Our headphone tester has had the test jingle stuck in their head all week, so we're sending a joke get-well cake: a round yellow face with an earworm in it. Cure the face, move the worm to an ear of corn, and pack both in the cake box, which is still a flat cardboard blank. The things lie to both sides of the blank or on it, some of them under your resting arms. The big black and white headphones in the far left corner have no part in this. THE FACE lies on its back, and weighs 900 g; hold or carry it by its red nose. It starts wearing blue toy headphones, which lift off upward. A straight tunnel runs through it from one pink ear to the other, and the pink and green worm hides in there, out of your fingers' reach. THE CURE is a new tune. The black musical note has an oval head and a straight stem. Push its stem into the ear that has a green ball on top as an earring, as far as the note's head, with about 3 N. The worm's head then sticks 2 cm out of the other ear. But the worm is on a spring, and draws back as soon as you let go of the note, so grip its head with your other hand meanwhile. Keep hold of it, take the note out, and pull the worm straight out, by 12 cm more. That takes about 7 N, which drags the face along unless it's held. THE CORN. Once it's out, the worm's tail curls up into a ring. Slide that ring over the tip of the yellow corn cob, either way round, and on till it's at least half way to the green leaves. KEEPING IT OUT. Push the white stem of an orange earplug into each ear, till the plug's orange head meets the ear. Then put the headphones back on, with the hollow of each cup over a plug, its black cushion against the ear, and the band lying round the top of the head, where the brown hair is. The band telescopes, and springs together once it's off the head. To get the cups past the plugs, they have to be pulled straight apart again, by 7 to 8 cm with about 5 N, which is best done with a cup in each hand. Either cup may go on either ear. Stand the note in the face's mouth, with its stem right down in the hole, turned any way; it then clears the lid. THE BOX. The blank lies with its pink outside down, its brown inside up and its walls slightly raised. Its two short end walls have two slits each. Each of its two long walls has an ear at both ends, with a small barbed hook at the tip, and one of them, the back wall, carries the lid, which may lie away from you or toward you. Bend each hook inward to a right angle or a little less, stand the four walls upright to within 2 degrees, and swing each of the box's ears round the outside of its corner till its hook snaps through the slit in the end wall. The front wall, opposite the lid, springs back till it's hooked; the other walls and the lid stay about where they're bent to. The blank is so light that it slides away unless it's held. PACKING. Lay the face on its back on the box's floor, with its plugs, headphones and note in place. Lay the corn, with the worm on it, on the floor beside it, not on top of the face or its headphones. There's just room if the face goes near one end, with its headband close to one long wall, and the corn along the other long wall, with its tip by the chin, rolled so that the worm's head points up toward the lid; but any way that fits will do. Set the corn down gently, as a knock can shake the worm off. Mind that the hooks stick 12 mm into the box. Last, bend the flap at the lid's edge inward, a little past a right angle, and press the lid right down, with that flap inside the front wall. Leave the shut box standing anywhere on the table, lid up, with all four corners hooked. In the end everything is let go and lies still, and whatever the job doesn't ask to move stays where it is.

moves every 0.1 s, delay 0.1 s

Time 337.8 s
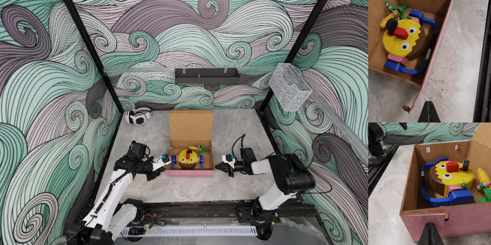C550 R544707342403525506508506599000 L478689330565572524534501406000

R498492505505499501500 L494507499508498482500
R498492505505499501500 L493508499508498482500
R498494504505499501500 L494508498508498483500
R499496502503499501500 L494508498508498484500
R499498500 L494509498508499484500
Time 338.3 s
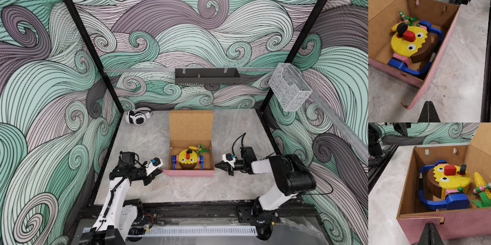C550 R544705344403524507508503600000 L474693330576556533542497409000

R499498500 L494508497508499485500
L495507497507499486500
R499498500 L497507496506499488500
L499504497506500492500
L499503496505500493500
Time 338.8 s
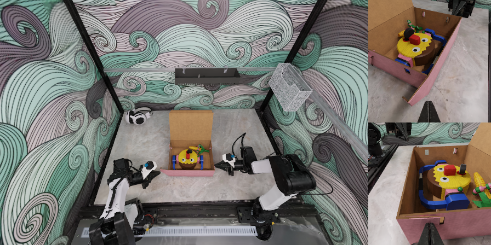C550 R544705344403524507508503600000 L472696330582541540545495411000

L498504497505499492500
L496507496503498491500
L497508494502498491500
L499505495502499493500
L501502494502499495500
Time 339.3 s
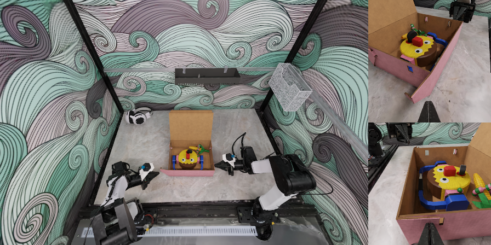C550 R544705344403524507508502600000 L470697331584534542546495412000

L502499494502499496500
L501500494500499496500
L502501494500499496500
L502501494499499496500
L502501495498499497500
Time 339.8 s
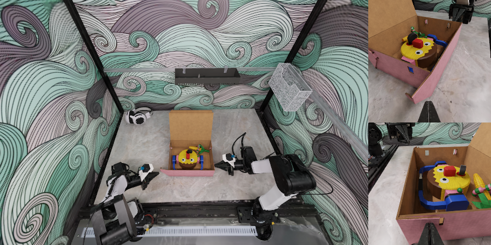C550 R544705344403524507508502600000 L470697331585531543546498411000

L502502494498498497500
L502502494498498496500
L502502494497498496500
L502502495497499496500
L501502495497499496500
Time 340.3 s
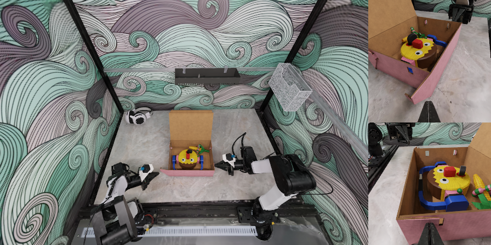C550 R544705344403523507507502600000 L470697330585531543546499411000

L501502495497499496500
L501501495498498497500
L501500496498498497500
L501500496498498497500
L501501495497498496500
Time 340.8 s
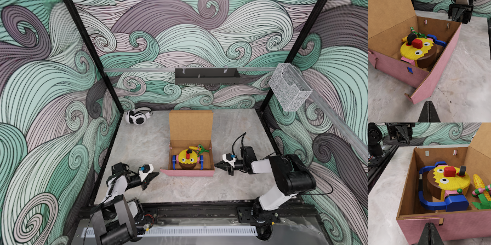C550 R544705344403523507507502600000 L470697330585531543546499411000

L501501495497498496500
L501501495497498496500
L505510498497497496500
L508518502497495496500
L507518507498495497500
L503512514499495498500
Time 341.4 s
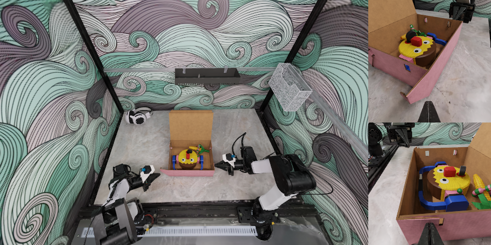C550 R544705344403523507507502600000 L472701330585530544547496412000

L497505522499495499500
R499501500 L496504522499495500500
L496505521498496500500
R499501500 L497504520499496501500
R499501500 L499502520500496502500
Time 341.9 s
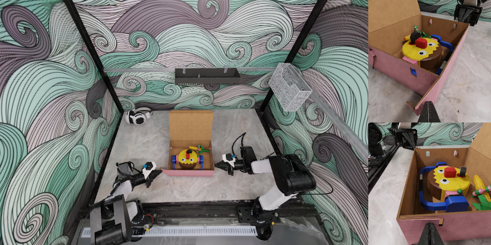C550 R544704344403523506507501600000 L473702336585528544548493412000

R499502500 L500500520501496503500
R498502500 L501500519502496503500
R498502500 L502500518502496502500
R498503500 L505500516502496502500
R499504500 L507501513501496502500
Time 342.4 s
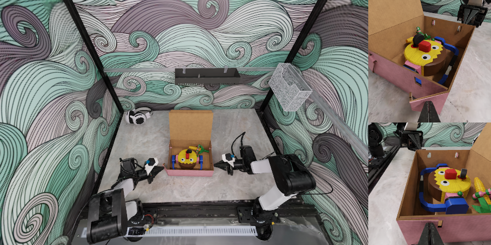C550 R543703344403522506506500600000 L475702341585529544547493412000

R499505500498502499500 L508501509501496502500
R499506499498502498500 L508502506501496502500
R498506499498502498500 L507502504501496501500
R498507499498502498500 L508502502502496501500
R498507498498502498500 L507501500
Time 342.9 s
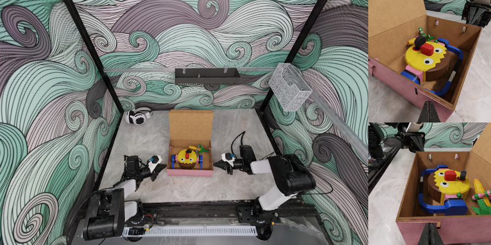C550 R542703344403522506506500600000 L478702344583531546550493414000

R497507498498501498500 L510500497
R496507498498501498500 L512499494
R496507498 L514499492501503499500
R495507497 L516498490501504498500
R495507497 L515498489501506498500
